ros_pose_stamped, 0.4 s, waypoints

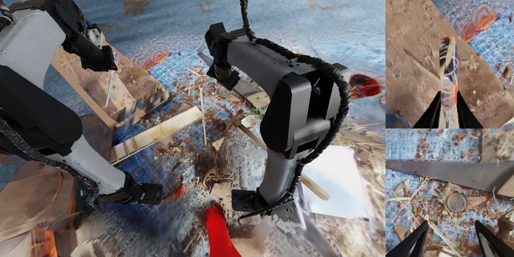R 468 -93 94, 37 -18 -91, -60 -80 -9, 83. L 450 362 168, 39 7 -92, 20 -98 1, 27. Camera 56 1 554, 37 5 -93, 6 -100 -3
right_pose: {position: {x: 0.4681, y: -0.0927, z: 0.0936}, orientation: {x: 0.925, y: -0.319, z: 0.206, w: 0.024}}
right_gripper: {position: 0.0825}
left_pose: {position: {x: 0.4495, y: 0.3617, z: 0.1684}, orientation: {x: -0.974, y: -0.101, z: -0.201, w: 0.017}}
left_gripper: {position: 0.0273}

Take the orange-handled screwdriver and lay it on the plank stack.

right_pose: {position: {x: 0.4612, y: -0.0987, z: 0.0822}, orientation: {x: 0.917, y: -0.337, z: 0.198, w: 0.074}}
right_gripper: {position: 0.0833}
left_pose: {position: {x: 0.4485, y: 0.3671, z: 0.1468}, orientation: {x: -0.977, y: -0.100, z: -0.187, w: 0.018}}
left_gripper: {position: 0.0000}
